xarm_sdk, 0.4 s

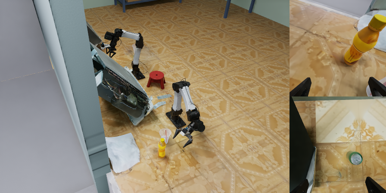R 278 -437 303, 45 1 -89, -2 -100 -2, 95. L 164 692 134, 84 20 -50, 31 -94 16, 95. Camera 871 1538 1460, -34 -69 -64, -89 45 0
right.set_servo_cartesian([278.3, -437.1, 302.7, -178.6, -27.0, -1.8])
right.set_gripper_position(850)
left.set_servo_cartesian([163.9, 691.8, 134.1, 162.3, -58.5, 33.8])
left.set_gripper_position(850)

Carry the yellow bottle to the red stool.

left.set_servo_cartesian([216.6, 701.2, 73.3, 175.4, -76.1, 4.8])
